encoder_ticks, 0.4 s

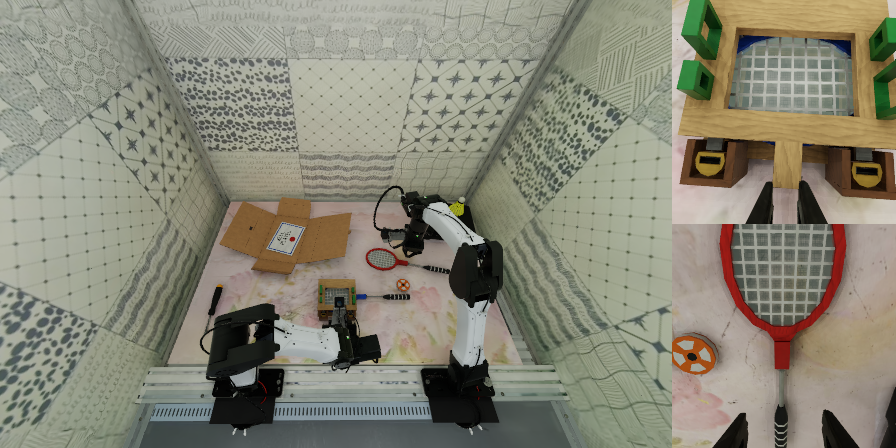R joints 12 121 109 -76 0 -67, 405 -222 97, -1 0 -100, 98 -20 -1, 46. L joints -81 99 50 -36 -47 -80, 166 45 40, 71 5 -70, 4 -100 -3, 15. Camera -94 53 859, 63 0 -77, 0 -100 0
2182,3427,3284,1179,2047,1288,46,1129,3176,2617,1643,1514,1135,15

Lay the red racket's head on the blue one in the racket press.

2182,3427,3284,1179,2047,1288,46,1128,3170,2621,1637,1504,1131,0
